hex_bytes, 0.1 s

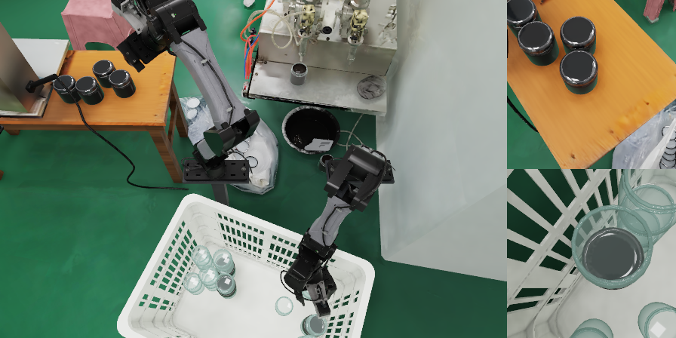R 184 1079 119, 18 82 -55, -97 7 -22, 71. L -266 598 632, -55 72 42, 62 0 79, 92. Camera 1302, 0 89 46, 100 0 0

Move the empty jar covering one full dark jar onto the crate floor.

7F87FD8038077F88073B2800800800800800800000
